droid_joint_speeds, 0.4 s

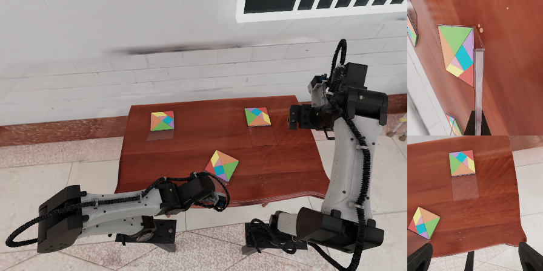R joints -14 77 99 -83 -7 -10, 279 -278 310, 49 0 -87, -2 -100 -1, 94. L joints -66 59 23 -18 -27 59, 170 32 68, 63 -30 -72, -64 33 -69, 2. Camera -117 11 831, 54 3 -84, 4 -100 -1

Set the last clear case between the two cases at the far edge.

[0.00, 0.00, 0.00, 0.00, 0.00, 0.00, 0.00, -0.23, -0.32, -0.24, 0.32, -0.43, 0.07, 1.00]
